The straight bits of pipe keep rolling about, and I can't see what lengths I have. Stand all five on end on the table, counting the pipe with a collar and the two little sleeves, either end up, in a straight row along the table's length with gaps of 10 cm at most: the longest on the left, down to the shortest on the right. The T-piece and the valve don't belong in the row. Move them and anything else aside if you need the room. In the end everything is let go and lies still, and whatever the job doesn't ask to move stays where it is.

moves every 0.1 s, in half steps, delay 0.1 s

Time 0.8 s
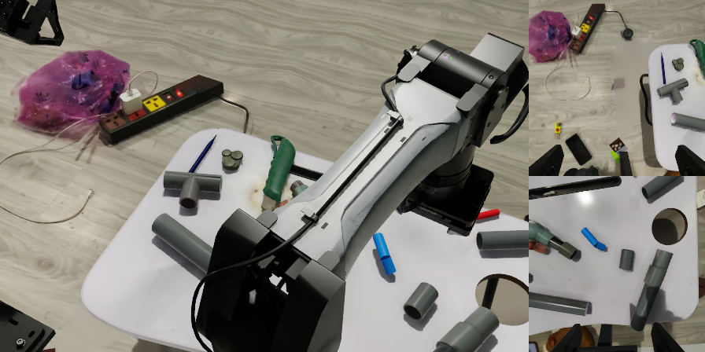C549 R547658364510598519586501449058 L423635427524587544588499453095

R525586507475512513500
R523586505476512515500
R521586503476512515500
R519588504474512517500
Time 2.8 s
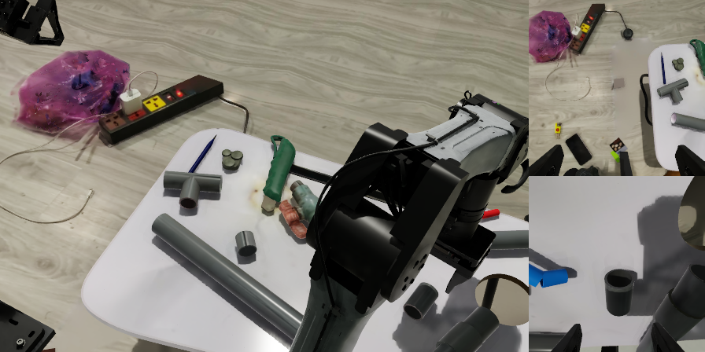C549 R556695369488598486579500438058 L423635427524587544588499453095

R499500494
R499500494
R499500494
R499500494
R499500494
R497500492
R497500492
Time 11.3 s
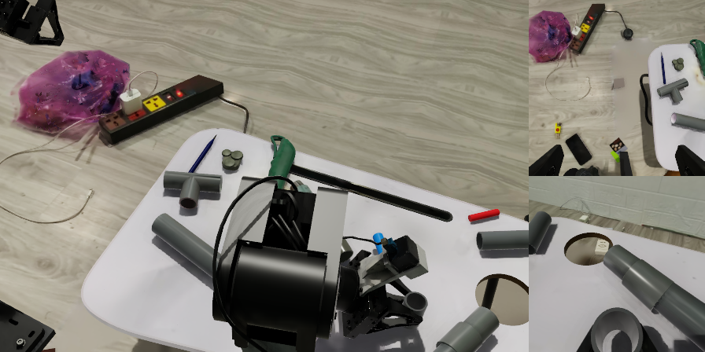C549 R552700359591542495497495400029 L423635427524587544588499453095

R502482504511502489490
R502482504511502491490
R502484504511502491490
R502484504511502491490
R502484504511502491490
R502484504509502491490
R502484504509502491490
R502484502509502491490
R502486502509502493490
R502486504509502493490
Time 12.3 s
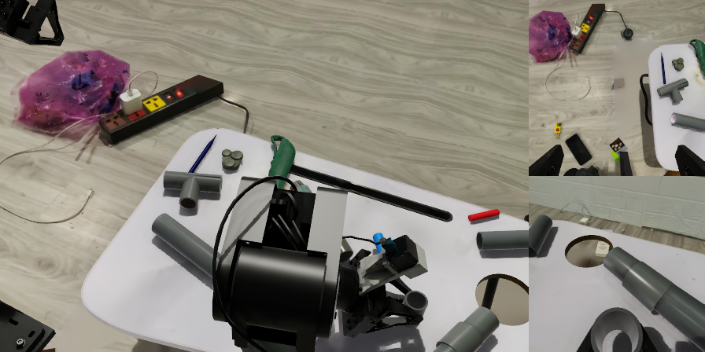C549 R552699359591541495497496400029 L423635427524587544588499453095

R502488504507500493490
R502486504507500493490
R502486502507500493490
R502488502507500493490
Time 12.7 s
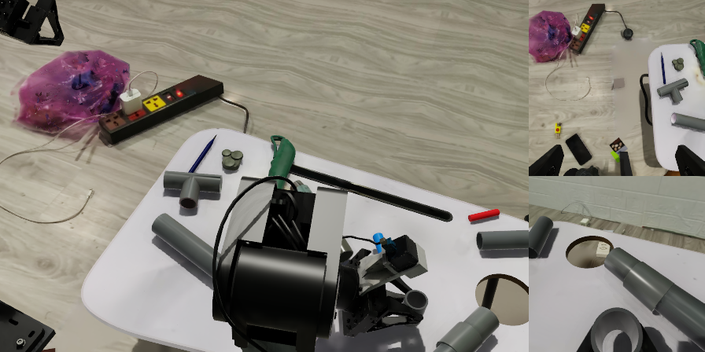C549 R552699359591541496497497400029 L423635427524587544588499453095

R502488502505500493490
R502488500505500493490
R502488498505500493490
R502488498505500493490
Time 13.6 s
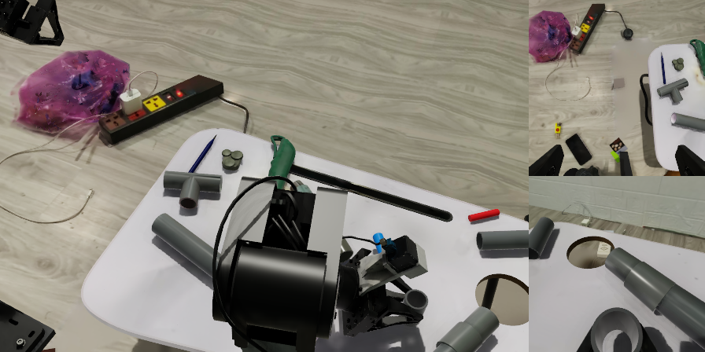C549 R552699359591540496497498400029 L423635427524587544588499453095

R502516498503500494490
R502512498503500494490
R502506500505500493490
R502506502505500493490
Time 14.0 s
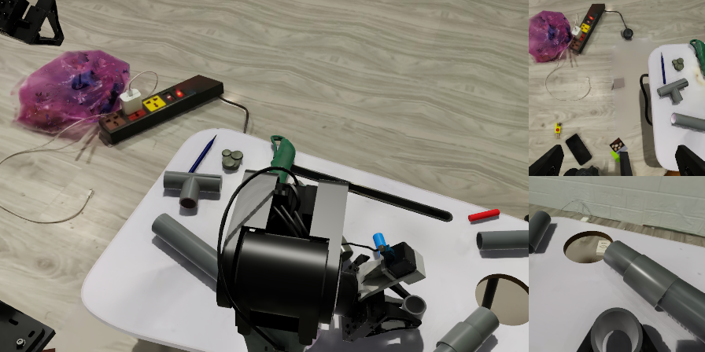C549 R552702359591540496497498400029 L423635427524587544588499453095

R502510500503500494490
R502506498503500494490
R502504498503500494490
R500506498503500496490
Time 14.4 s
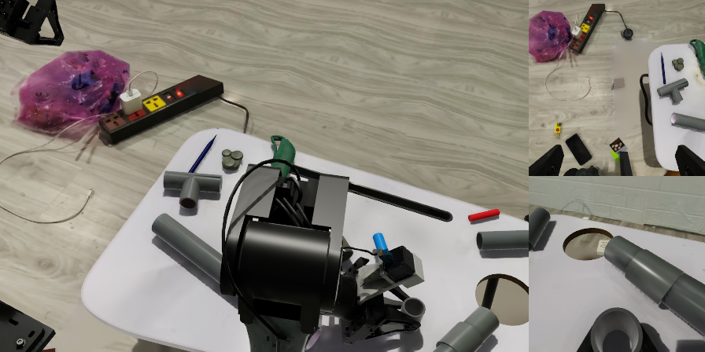C549 R552704359592540496496499400029 L423635427524587544588499453095

R500506498
R500506498
R498506498
R498506498
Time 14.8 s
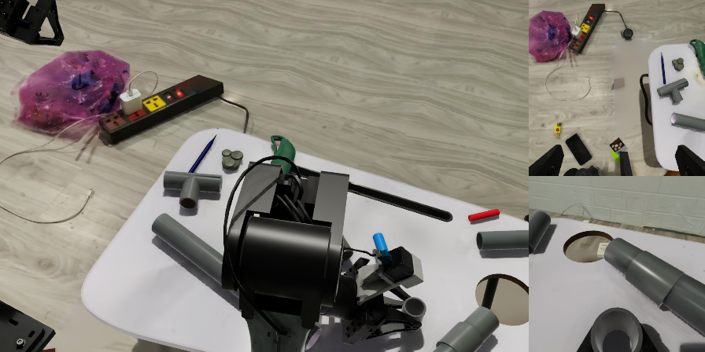C549 R552704359592538496496500400029 L423635427524587544588499453095

R498506496
R498506496
R498506498
R498506498
R498506498
R498506496
R498506496
R498506496
R498506498
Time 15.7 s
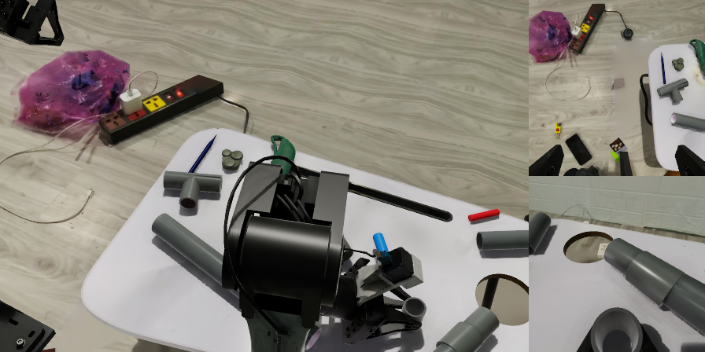C549 R552704359593537496496501400029 L423635427524587544588499453095

R498506496
R498506498
R498506498
R498500498498498502529
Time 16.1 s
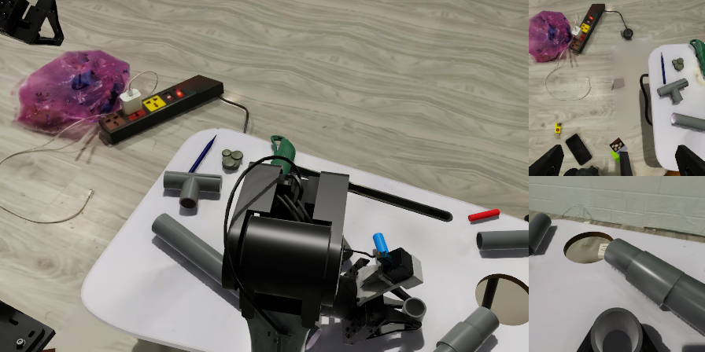C549 R552704359593537496496501400029 L423635427524587544588499453095

R498496498498498502529
R498496498498498502525
R498496498
R498466500500496498500
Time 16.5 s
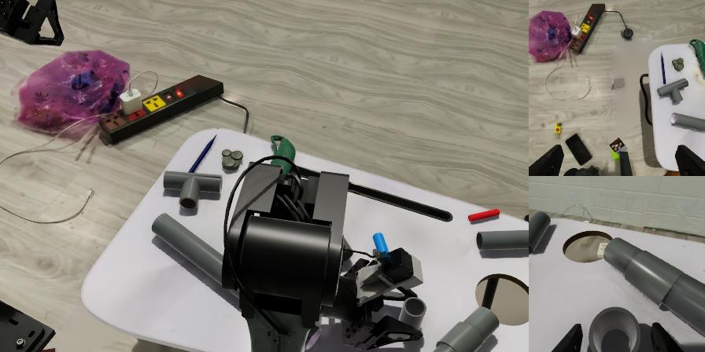C549 R552704359593538496496500400057 L423635427524587544588499453095

R496436502500492496500
R524418531502492502500
R551418554499492508500
R565446572496494513500
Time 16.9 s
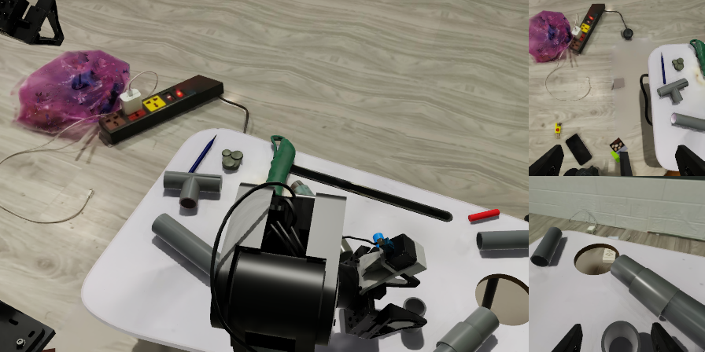C549 R554696361593537499498502400057 L423635427524587544588499453095

R561466583496492513500
R551488584494490513500
R536502562494492513500
R536502564497494508486
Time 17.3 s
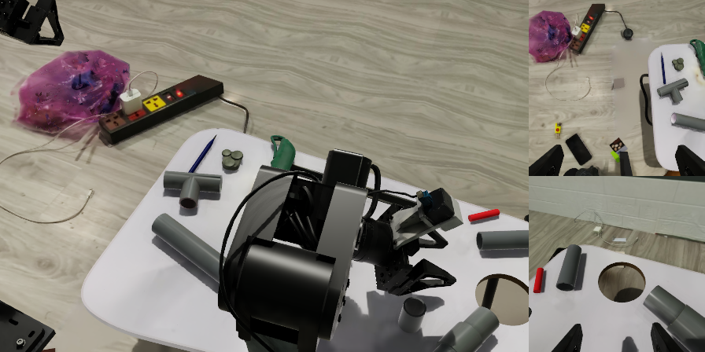C549 R563690373591542500499501400057 L423635427524587544588499453095

R538498566499494506486
R541498571500494504492
R538496564
R526494543
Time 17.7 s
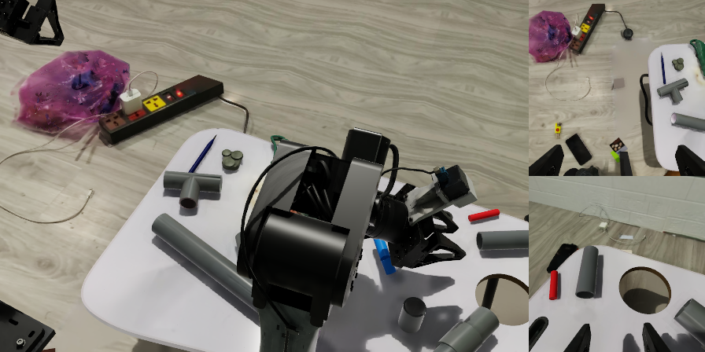C549 R569691382589545500501498400044 L423635427524587544588499453095

R521498538
R521500536
R523500537504498501500
R523498535506496499500
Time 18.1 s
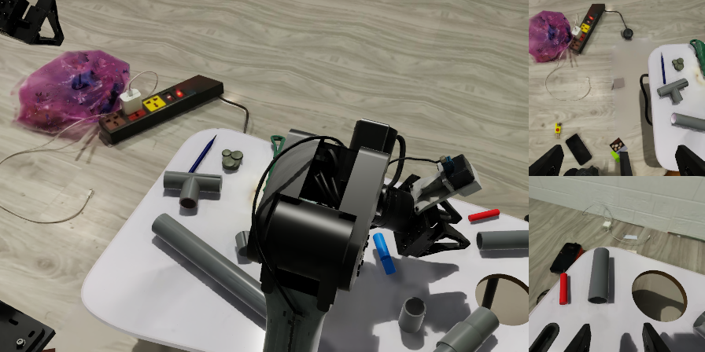C549 R571693387589546501503497400044 L423635427524587544588499453095

R520496530506496499500
R518496530506498499500
R520494532508498499500
R520494534510498499500
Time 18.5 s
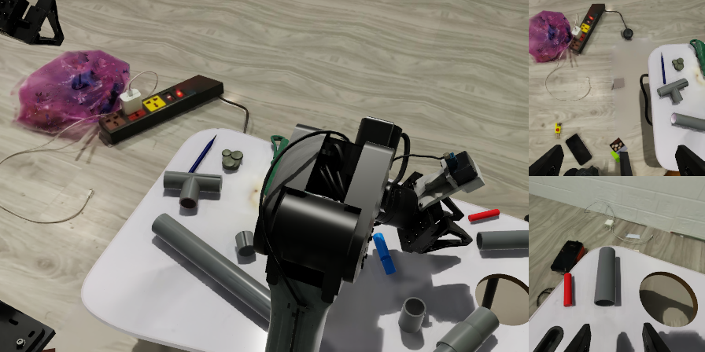C549 R572694389588547502504496400044 L423635427524587544588499453095

R518494528508498499500
R515494522508498497500
R513490521508500497500
R512488519510500497500
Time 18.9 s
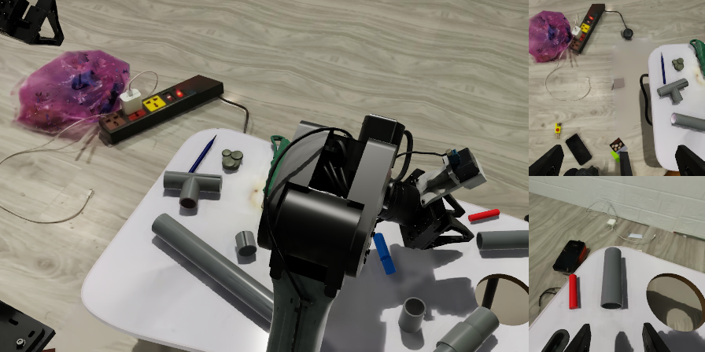C549 R573695391588547502505496400044 L423635427524587544588499453095

R512488517510500497500
R512488515510500497500
R510490515508500497500
R510490515508500499500
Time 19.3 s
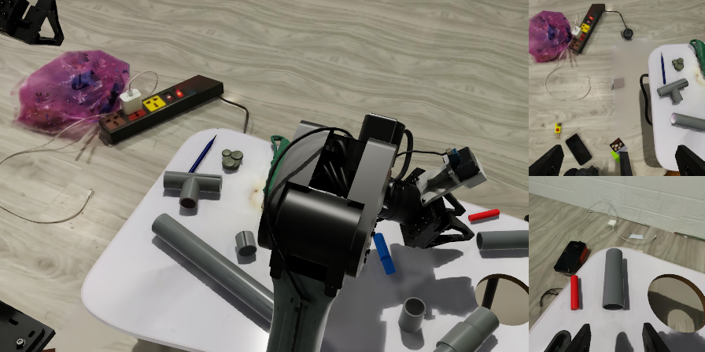C549 R574694391588547502505496400044 L423635427524587544588499453095

R510490515508500499500
R510490515508500499500
R510490513508500497500
R510490513508500497500
R510490513508500497500
R510490513508500497500
R510490513508500497500
R509492511506500499500
R507494509
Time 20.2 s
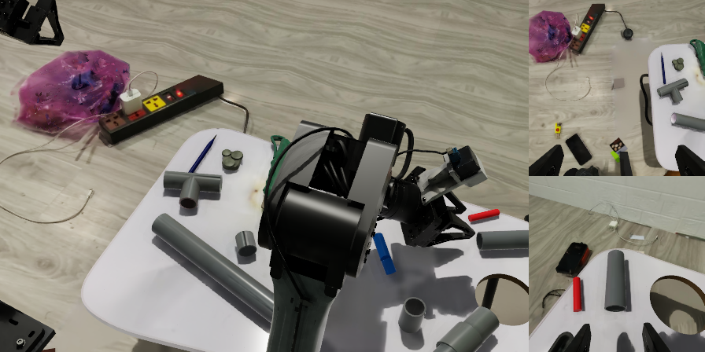C549 R574694392589546503505498400044 L423635427524587544588499453095

R505494507
R503498506
R503498506
R502498504
R502498504
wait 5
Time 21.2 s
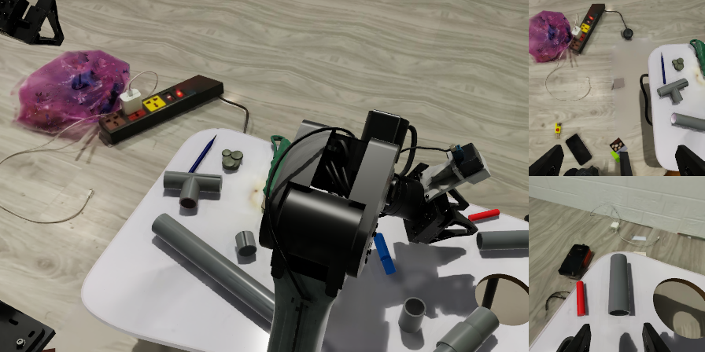C549 R575693393589546504505499400044 L423635427524587544588499453095

hold
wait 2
R521516503501502492500
R541530505500502486500
R557540501500502484500
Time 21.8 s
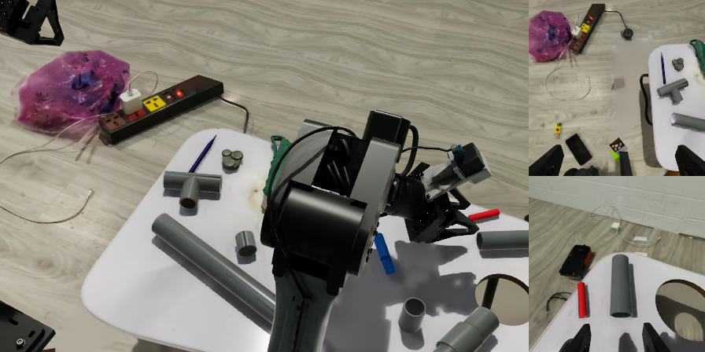C549 R576695394589546504505500400044 L423635427524587544588499453095

R558532495502502486500
R550518494504502487500
R538514497505500489500
R522512499503498492500
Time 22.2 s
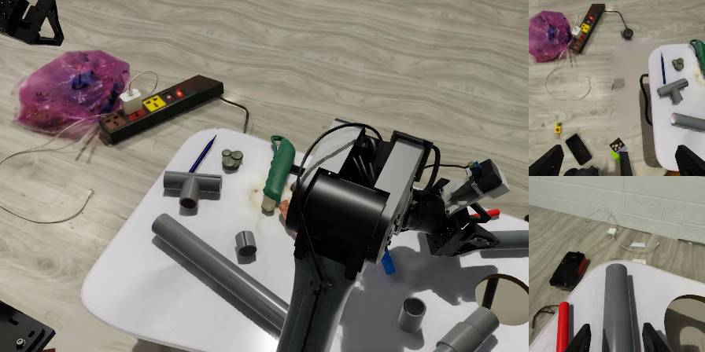C549 R586701393591541502502499400044 L423635427524587544588499453095

R512516500501498494500
R508516501
R506518499
R506520497
